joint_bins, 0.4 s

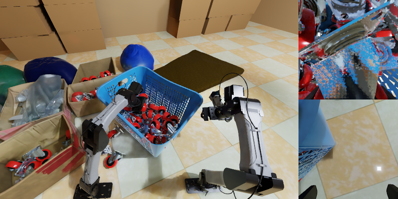R joints -13 78 98 -83 -7 -11, 279 -350 297, 46 2 -89, 1 -100 -2, 92. L joints -29 123 124 -63 10 -106, 437 30 186, 31 -37 -88, 89 -20 40, 73. Camera -90 13 833, 68 -4 -73, -4 -100 1

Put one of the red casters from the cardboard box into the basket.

128 128 128 128 128 128 255 128 129 130 127 129 128 108
